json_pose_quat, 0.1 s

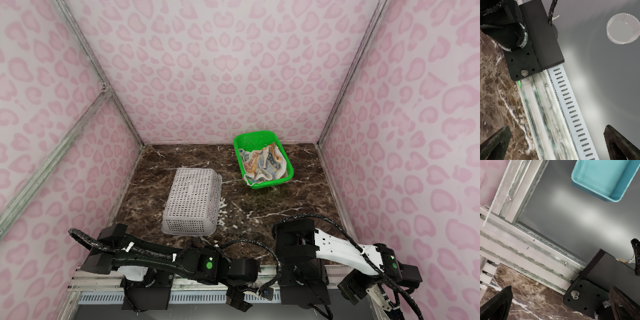R -47 -456 108, -12 -9 -99, -53 85 -1, 96. L -48 -104 138, -15 -54 -83, -93 36 -7, 96. Camera -120 -61 904, 63 0 -78, -1 -100 0
{"right": {"position": [-0.047, -0.456, 0.108], "rotation": [0.072, 0.272, -0.959, 0.027], "gripper": 0.096}, "left": {"position": [-0.048, -0.104, 0.138], "rotation": [0.221, 0.532, -0.795, 0.190], "gripper": 0.096}}

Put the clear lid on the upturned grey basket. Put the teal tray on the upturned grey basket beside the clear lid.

{"right": {"position": [-0.083, -0.470, 0.106], "rotation": [0.158, 0.227, -0.960, 0.032], "gripper": 0.097}, "left": {"position": [-0.084, -0.138, 0.144], "rotation": [0.239, 0.487, -0.822, 0.172]}}
